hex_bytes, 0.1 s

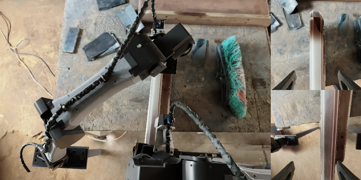R 35 573 -15, -29 93 24, 93 33 -14, 73. L 73 578 265, 17 89 42, 98 -13 -12, 74. Camera 808, 0 96 28, 100 0 0

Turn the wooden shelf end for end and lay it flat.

7E67E38037FC7F980734881A81C81280180B80633F
